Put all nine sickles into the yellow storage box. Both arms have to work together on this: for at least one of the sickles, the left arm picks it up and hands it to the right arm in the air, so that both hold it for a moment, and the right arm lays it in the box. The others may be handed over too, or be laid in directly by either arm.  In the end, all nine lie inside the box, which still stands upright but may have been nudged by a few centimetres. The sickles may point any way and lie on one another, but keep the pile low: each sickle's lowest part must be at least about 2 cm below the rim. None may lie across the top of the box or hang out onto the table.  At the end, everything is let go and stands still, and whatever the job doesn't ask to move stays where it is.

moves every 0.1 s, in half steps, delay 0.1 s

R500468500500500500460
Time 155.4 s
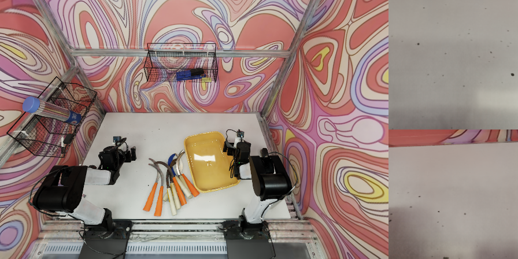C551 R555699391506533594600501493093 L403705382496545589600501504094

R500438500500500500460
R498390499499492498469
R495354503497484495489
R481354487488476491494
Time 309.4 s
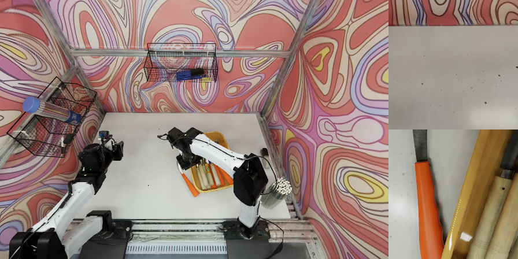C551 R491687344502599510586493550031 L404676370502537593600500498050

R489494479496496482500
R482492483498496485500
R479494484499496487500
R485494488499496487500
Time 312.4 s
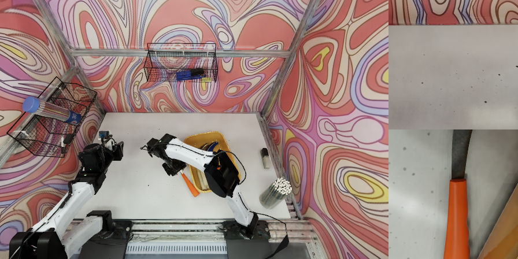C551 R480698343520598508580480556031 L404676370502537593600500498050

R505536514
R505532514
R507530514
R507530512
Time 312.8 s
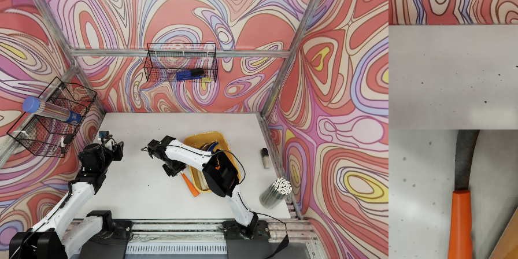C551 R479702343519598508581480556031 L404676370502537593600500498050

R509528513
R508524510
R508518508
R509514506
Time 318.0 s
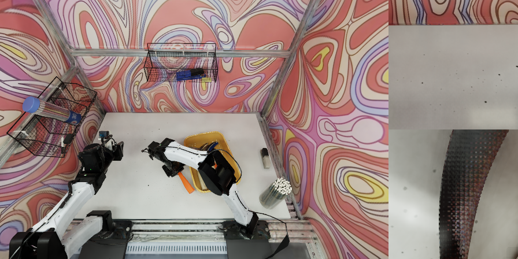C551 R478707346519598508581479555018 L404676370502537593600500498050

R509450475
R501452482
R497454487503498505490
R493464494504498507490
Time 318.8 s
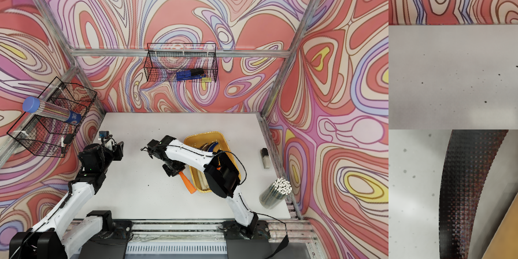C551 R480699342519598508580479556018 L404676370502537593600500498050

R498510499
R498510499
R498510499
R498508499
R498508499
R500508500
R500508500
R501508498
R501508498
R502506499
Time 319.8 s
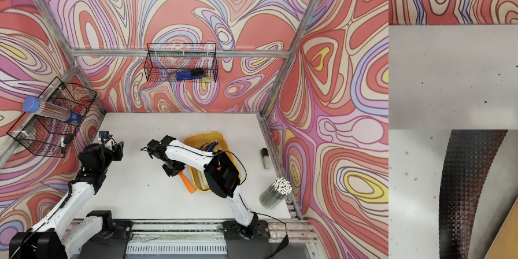C551 R479700343519598509580479556018 L404676370502537593600500498050

R501506498
R501504498
hold
hold
hold
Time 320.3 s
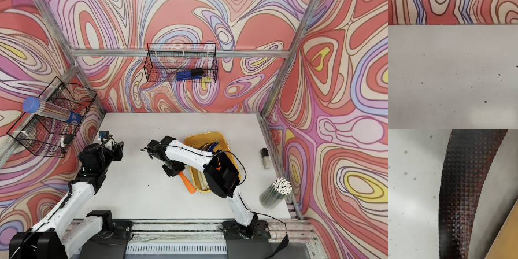C551 R480700342519598508580479556018 L404676370502537593600500498050

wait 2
R523486508
R545470518498502501490
R568458526
R583442537500502508490
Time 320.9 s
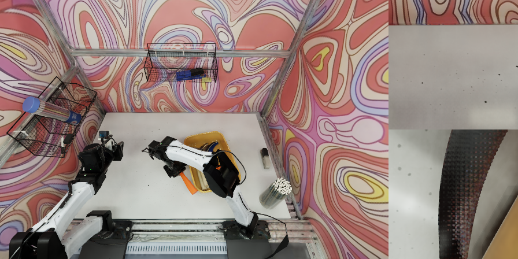C551 R482702343521598506580479556018 L404676370502537593600500498050

R586432535503500511490
R584438535503498513490
R582454532503496513490
R580468534501496513490
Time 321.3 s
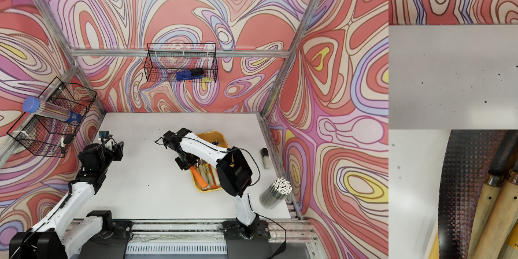C551 R496696348519598504583482553018 L404676370502537593600500498050

R581476536503496513490
R577476539505494514490
R575476538507494514490
R574478540507494514490
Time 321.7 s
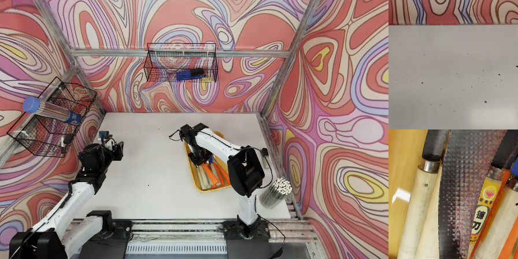C551 R510696353516599501585486551018 L404676370502537593600500498050

R576480541507494514490
R575482538507492512490
R564506533508492510490
R551526528510490509490
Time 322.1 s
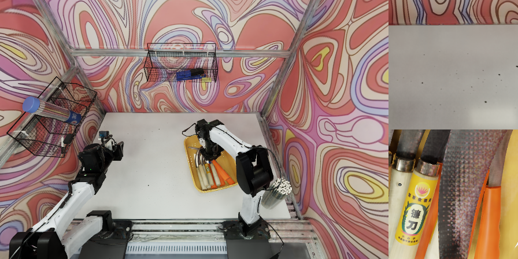C551 R523697358513599499586489550018 L404676370502537593600500498050

R539538525511490507490
R522520527511492507490
R509514529514494508490
R500516525513494507490
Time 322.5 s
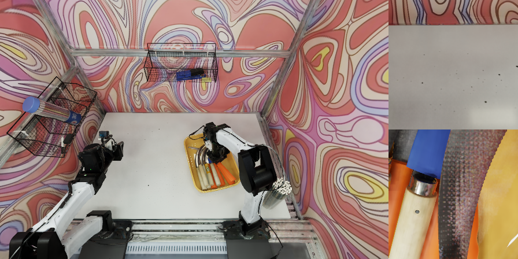C551 R530704359512599499585490551018 L404676370502537593600500498050

R500524516509496504490
R500520515507496504490
R502518517507498504490
R502518515505498503490
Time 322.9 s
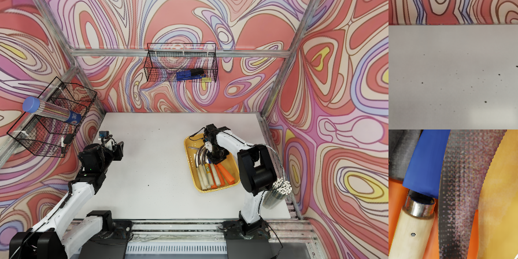C551 R529708360511599502585490552018 L404676370502537593600500498050

R503518513505498503490
R503516513
R503514511
R503512511
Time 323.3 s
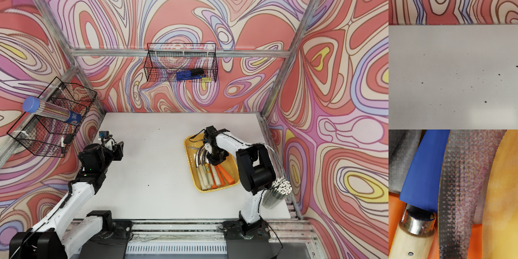C551 R529711360510599502584490553018 L404676370502537593600500498050

R503508511
R503502511
R504498509
R504498509
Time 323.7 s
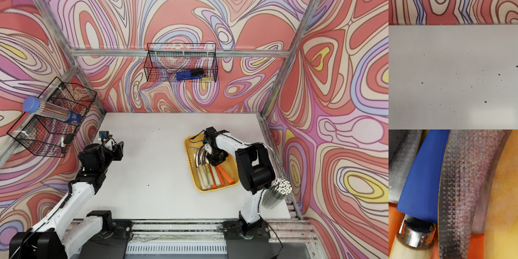C551 R529713360510599503584490552018 L404676370502537593600500498050

R504498507
R504498507
R505498505
R503498503
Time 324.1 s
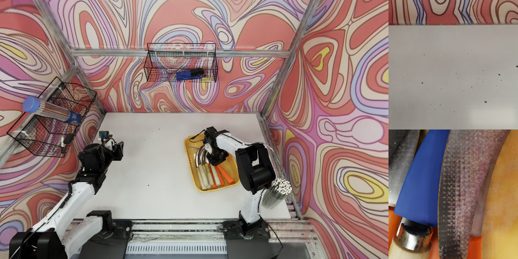C551 R529713361510599504584490553018 L404676370502537593600500498050

hold
hold
R499496502
hold
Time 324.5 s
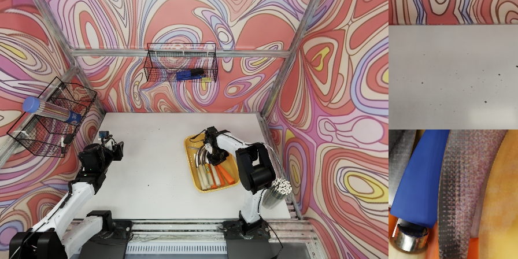C551 R530713361509599504584490553018 L404676370502537593600500498050

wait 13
R499496502500500500514
R499496502500500500513
R499496502500500500511
hold
hold
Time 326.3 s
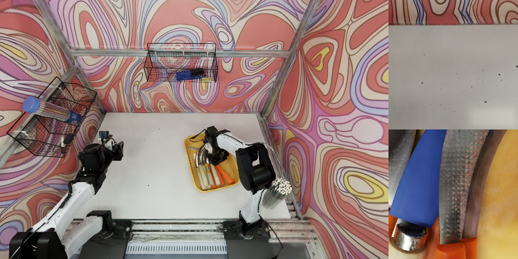C551 R530713361509599504584490553028 L404676370502537593600500498050

hold
R500476500
R500454500
R500420500
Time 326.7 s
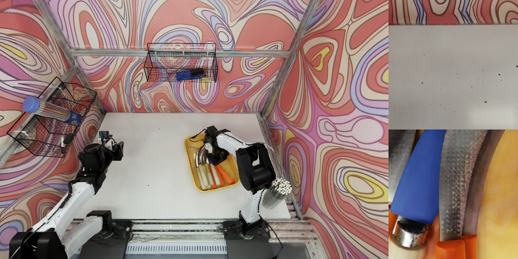C551 R530711362509599503584490553028 L404676370502537593600500498050

R501398496
R505386489
R507386481
R511430476491500496500
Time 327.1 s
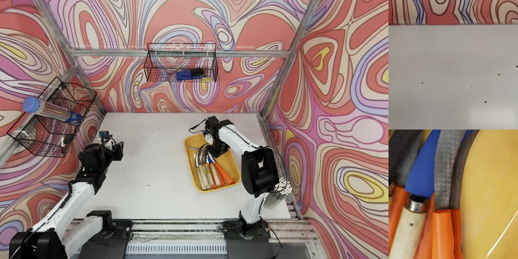C551 R529695364508599508584489553028 L404676370502537593600500498050

R511470474489500495500
R511502474489500495500
R507508483491500496500
R503506490
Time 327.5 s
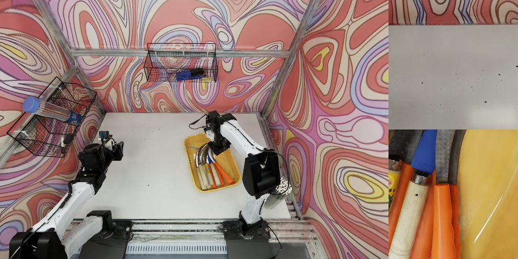C551 R529687362508599506584490553028 L404676370502537593600500498050

R502506494
R501506496
R501506498
R500506500
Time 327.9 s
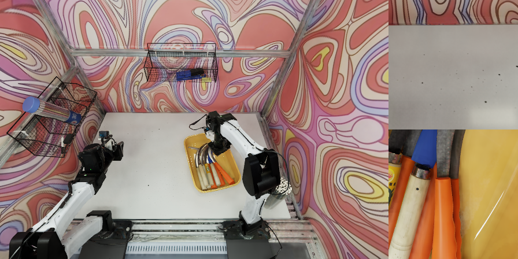C551 R530688361509600504584490553028 L404676370502537593600500498050

R500506500
R498506499
R498506499
R498506499
R498506499
R500506500
R500506500
R501504498
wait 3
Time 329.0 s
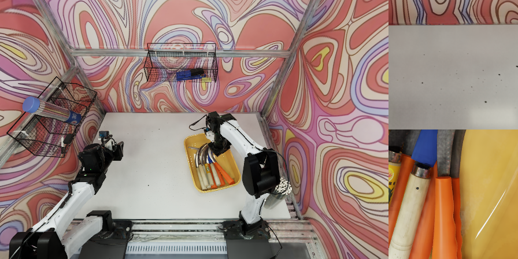C551 R530688361509600503584490553028 L404676370502537593600500498050

hold
hold
hold
hold
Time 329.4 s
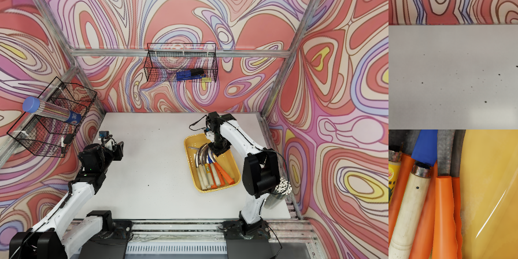C551 R530688361509600503584490553028 L404676370502537593600500498050

hold
hold
hold
hold
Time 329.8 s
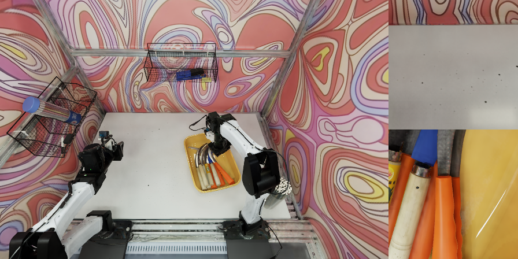C551 R530688361509600503584490553028 L404676370502537593600500498050

hold
hold
hold
hold
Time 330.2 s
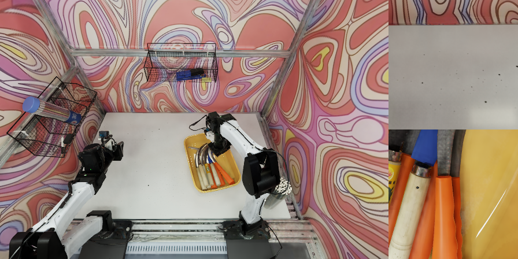C551 R530688361509600503584490553028 L404676370502537593600500498050

done
